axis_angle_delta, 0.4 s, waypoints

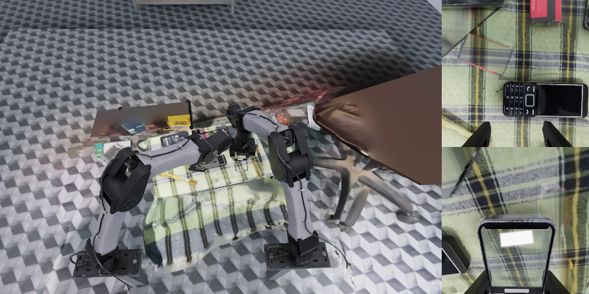R 381 -151 33, -4 1 -100, 1 -100 -1, 52. L 345 3 62, 41 8 -91, 26 -97 3, 55. Camera -160 -34 930, 55 -4 -83, -4 -100 2

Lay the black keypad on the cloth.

right position: 0.8 -0.8 -2.0; rotation: -0.09 -0.98 0.17 2.4; gripper: 4.5
left position: 1.2 0.2 0.2; rotation: 0.71 -0.70 -0.10 3.5; gripper: 5.6
